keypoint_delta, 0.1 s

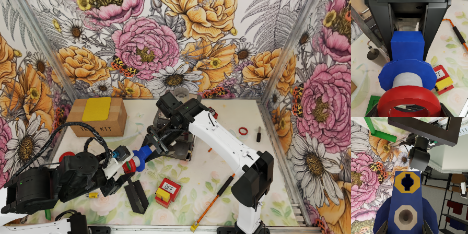R -106 579 314, -74 53 -42, 60 23 -77, 32. L -158 565 268, 56 60 58, 59 22 -78, 60. Camera 883, 0 77 64, 100 1 0

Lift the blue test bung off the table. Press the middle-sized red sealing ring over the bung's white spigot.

R500500500519507475481492524 L502501502475491532523508469
